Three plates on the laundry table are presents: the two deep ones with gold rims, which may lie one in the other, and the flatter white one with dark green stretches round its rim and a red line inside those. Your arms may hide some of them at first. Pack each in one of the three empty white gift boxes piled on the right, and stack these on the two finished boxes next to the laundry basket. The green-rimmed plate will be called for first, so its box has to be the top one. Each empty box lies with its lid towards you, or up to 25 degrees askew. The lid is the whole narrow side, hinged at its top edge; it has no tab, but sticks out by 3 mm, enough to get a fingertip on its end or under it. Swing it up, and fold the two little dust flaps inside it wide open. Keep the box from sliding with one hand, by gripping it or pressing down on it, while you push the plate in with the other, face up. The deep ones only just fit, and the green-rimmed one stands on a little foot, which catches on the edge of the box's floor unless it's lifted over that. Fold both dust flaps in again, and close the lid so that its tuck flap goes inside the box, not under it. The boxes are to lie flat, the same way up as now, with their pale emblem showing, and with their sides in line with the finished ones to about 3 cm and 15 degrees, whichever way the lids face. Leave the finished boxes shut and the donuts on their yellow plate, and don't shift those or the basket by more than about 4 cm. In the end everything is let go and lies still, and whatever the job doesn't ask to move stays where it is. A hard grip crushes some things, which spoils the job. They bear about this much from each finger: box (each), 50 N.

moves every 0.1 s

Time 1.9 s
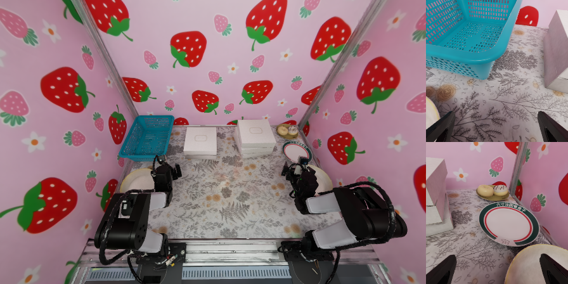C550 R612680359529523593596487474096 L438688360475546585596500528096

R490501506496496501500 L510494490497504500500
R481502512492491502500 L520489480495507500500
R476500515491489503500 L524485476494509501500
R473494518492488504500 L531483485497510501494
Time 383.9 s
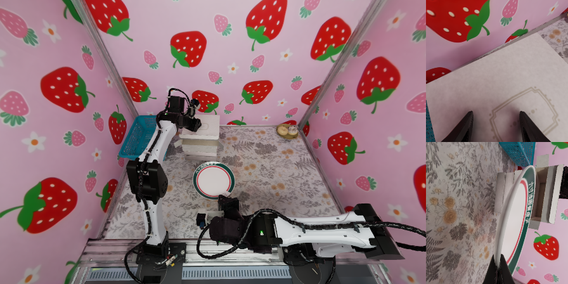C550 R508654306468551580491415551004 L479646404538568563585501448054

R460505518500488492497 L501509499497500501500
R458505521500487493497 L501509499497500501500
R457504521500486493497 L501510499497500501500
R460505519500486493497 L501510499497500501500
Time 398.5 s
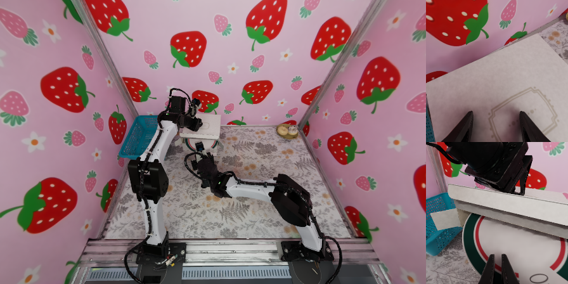C550 R483653365470511595595495530010 L480646405538566564585502447054

R506452489503502505500 L497508495496499501500
R509450478505504507500 L497508495496499501500
R510448468506505509500 L497508495496499501500
R505450459507503511500 L497508495496499501500
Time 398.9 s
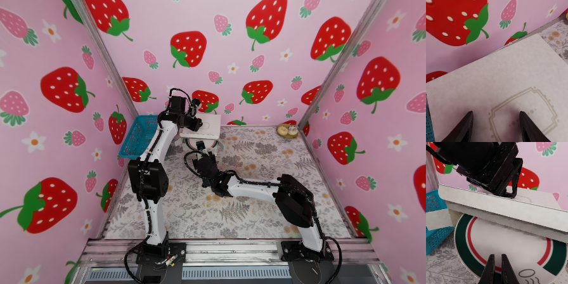C550 R486651363476513596596492525010 L480646405538566564585502447054

R499458452506500512500 L497508495496499501500
R495470455506498512500 L497508495496499501500
R496478462506498513500 L497508495496499501500
R498482474506498513500 L497508495496499501500
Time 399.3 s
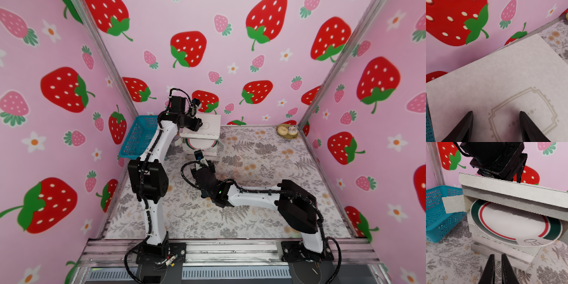C550 R485654354475513596596490526010 L480646405538566564585502447054

R498482481506498514500 L497508495496499501500
R497479485506498514500 L497508495496499501500
R496483488505498513500 L497508495496499501500
R495487490505498511500 L497508495496499501500
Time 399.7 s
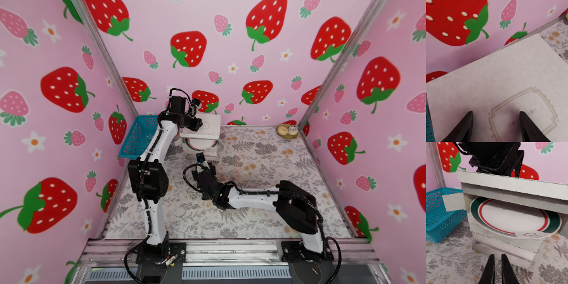C550 R486656353475511596596493526010 L480646405538566564585502447054

R494491490504498509500 L497508495496499501500
R494490490504498508500 L497508495496499501500
R495486492504498509500 L497508495496499501500
R496483494504498509500 L497508495496499501500
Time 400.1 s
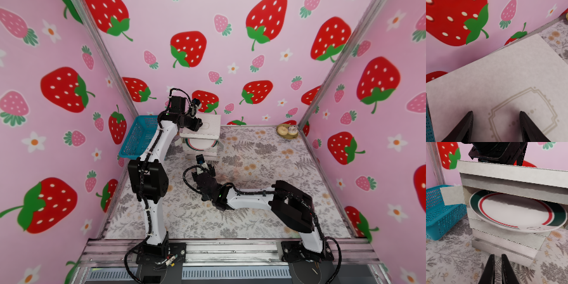C550 R485659354475512596596493526010 L480646405538566564585502447054

R497483496504498509500 L497508495496499501500
R496483497504497509500 L497508495496499501500
R495484496504497508500 L497508495496499501500
R492482493504496509500 L497508495496499501500
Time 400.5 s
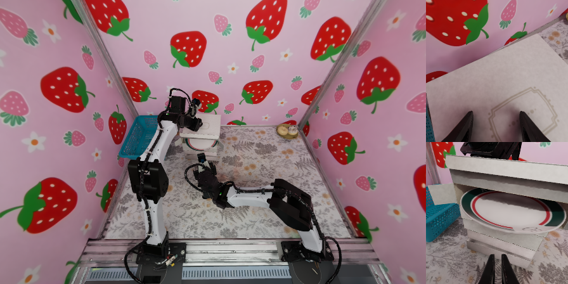C550 R487661356477512597597492524010 L480646405538566564585502447054

R491480490505496509500 L497508495496499501500
R490478488505496509500 L497508495496499501500
R490477488505496509500 L497508495496499501500
R491477487505496509500 L497508495496499501500
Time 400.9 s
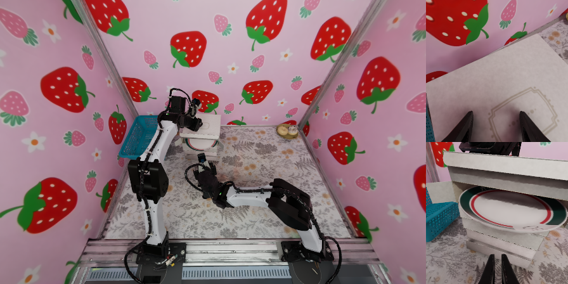C550 R487661357477512597597493524010 L480646405538566564585502447054

R491476487505496509500 L497508495496499501500
R493478489504496508500 L497508495496499501500
R494481491503497506500 L497508495496499501500
R496483493503498505500 L497508495496499501500
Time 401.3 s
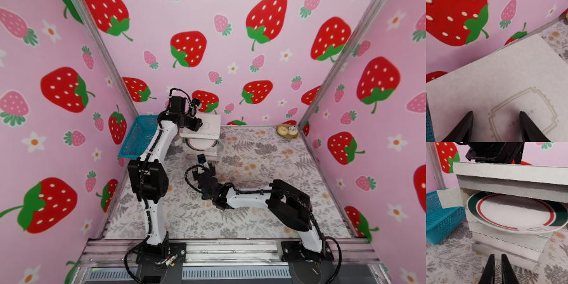C550 R485660355474509596596496526010 L480646405538566564585502447054

R499484496502499504500 L497508495496499501500
R501487499502500503500 L497508495496499501500
R502489500 L497508495496499501500
R502493500 L497508495496499501500
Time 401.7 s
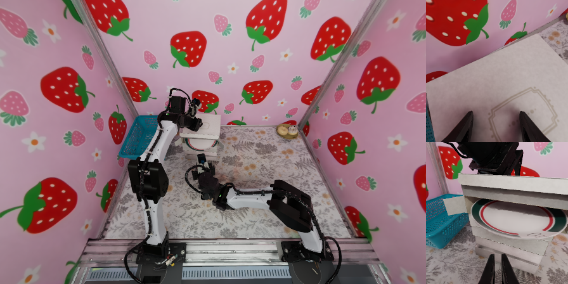C550 R485656354473506596596499527010 L480646405538566564585502447054

R501497500 L497508495496499501500
L497508495496499501500
R501502500 L497508495496499501500
R501502500 L497508495496499501500
R501502500 L497508495496499501500
R500502501 L497508495496499501500
L497508495496499501500
L497508495496499501500
L497508495496499501500
R499502505499499499495 L497508495496499501500
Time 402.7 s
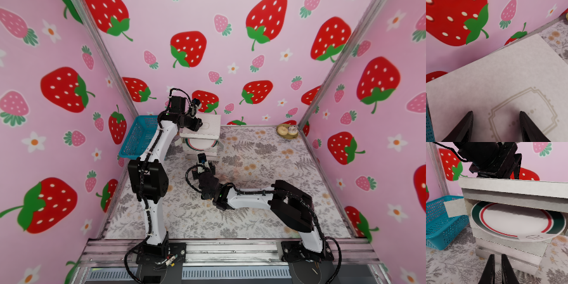C550 R485656354473506596596499527007 L480646405538566564585502447054

R498503509499499499495 L497508495496499501500
R498504512499499499495 L497508495496499501500
R498504515 L496508495496499501500
R498503519 L497508495496499501500
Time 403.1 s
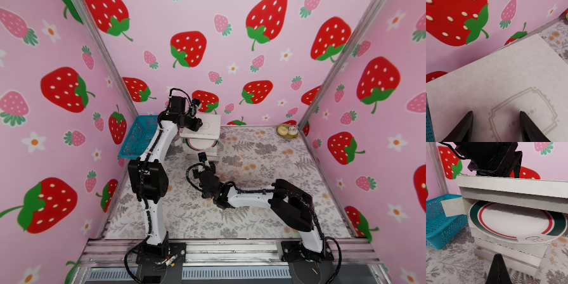C550 R486656356473506596596499527000 L480646405538566564585502447054

R496503520 L497508495496499501500
R495506521 L497508495496499501500
R494510521 L497508495496499501500
R493514523499498497500 L497508495496499501500
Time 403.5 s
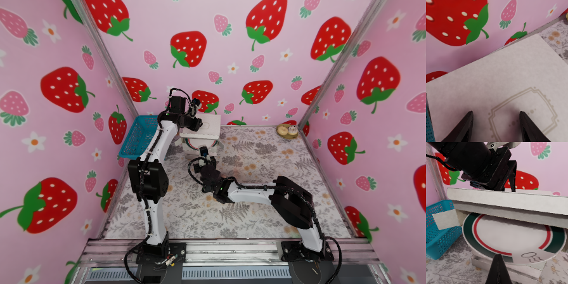C550 R486653361473505596596501527000 L480646405538566564585502447054

R494516524498498496500 L497508495496499501500
R495516526498499496500 L497508495496499501500
R496515527498499497500 L497508495496499501500
R496514526499500497500 L497508495496499501500
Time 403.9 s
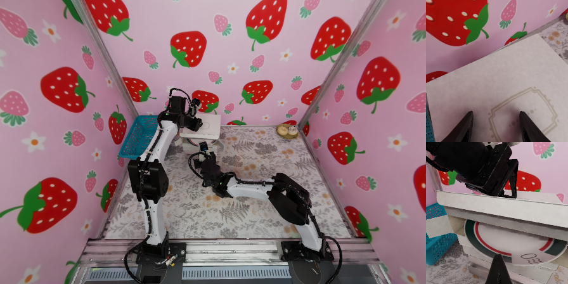C550 R486653367472505596596501528000 L480646405538566564585502447054

R496514524499500497500 L497508495496499501500
R496515519498500497500 L497508495496499501500
R497515517498499497500 L497508495496499501500
R497514516498499497500 L496508495496499501500
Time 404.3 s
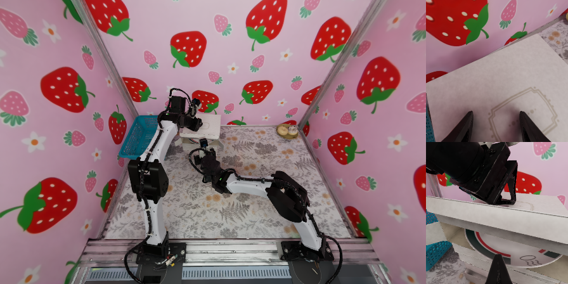C550 R486652371472505596596500528000 L480646405538566564585502447054

R497514517 L497508495496499501500
R497515515 L497508495496499501500
R497514515 L497508495496499501500
R498515515499501498500 L497508495496499501500
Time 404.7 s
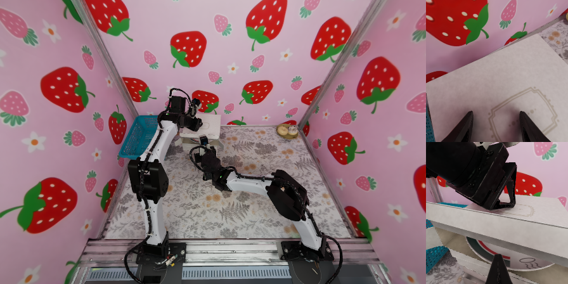C550 R486651374472505596596500528000 L480646405538566564585502447054

R498515515 L496508495496499501500
R498516513 L497508495496499501500
R497516510498501498500 L497508495496499501500
R497517509498500497500 L497508495496499501500
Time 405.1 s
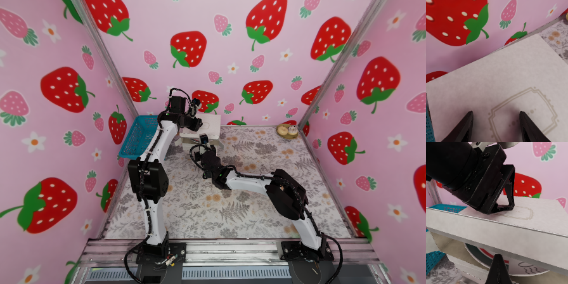C550 R486651375472504596596501528000 L480646405538566564585502447054

R497517508498500497500 L497508495496499501500
R497517508 L497508495496499501500
R497517508 L497508495496499501500
R498517507498500497500 L497508495496499501500
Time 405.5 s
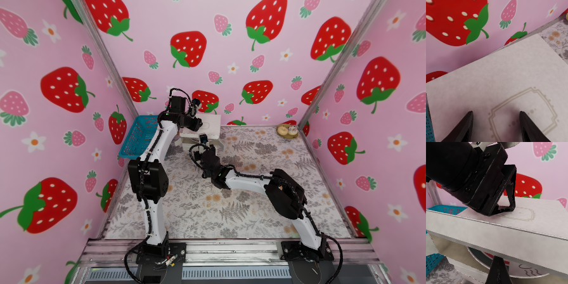C550 R485651376472504596596501528000 L480646405538566564585502447054

R500517505498500497500 L497508495496499501500
R501516504498501497500 L497508495496499501500
R501516503498501497500 L497508495496499501500
R502515503497500496500 L497508495496499501500
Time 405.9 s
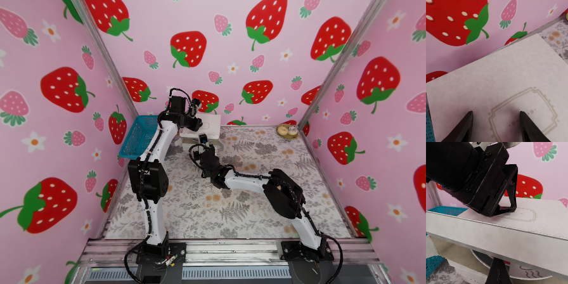C550 R485651377472503596596502528000 L480646405538566564585502447054

R502515502497500496500 L497508495496499501500
R503515502497501496500 L497508495496499501500
R503515502497501496500 L497508495496499501500
R502514501497501496500 L497508495496499501500
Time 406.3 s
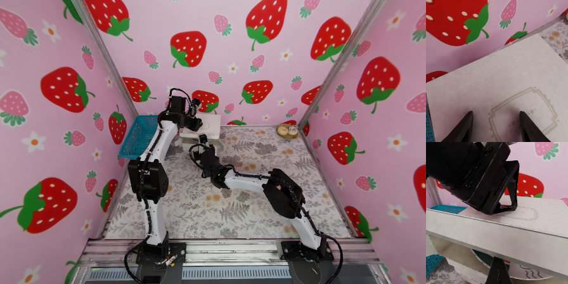C550 R484652377472503596596501528000 L480646405538566564585502447054

R502511500498501497500 L497508495496499501500
R502511500498501497500 L497508495496499501500
R502511500498501497500 L497508495496499501500
R502511500498501497500 L497508495496499501500
R502511500498501497500 L497508495496499501500
R502511500498501497500 L497508495496499501500
R502511500498501497500 L497508495496499501500
R502511500498501497500 L497508495496499501500
R502511500498501497500 L497508495496499501500
R502511500498501497500 L497508495496499501500
R501508501498501496500 L497508495496499501500
R500505501497501496500 L497508495496499501500
R500501501497501496500 L497508495496499501500
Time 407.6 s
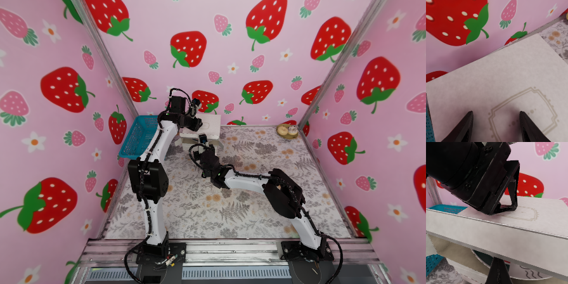C550 R484652377472504596596501528000 L480646405538566564585502447054

R501498501498500496500 L497508495496499501500
R501496500 L497508495496499501500
R501494500499500498500 L497508495496499501500
R502493498 L497508495496499501500
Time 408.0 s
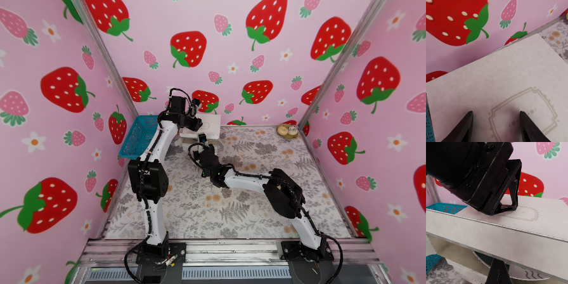C550 R484652377472505596596500528000 L480646405538566564585502447054

R502491496 L497508495496499501500
R502489492499501499500 L497508495496499501500
R502486488 L497508495496499501500
R503483482500501500500 L497508495496499501500
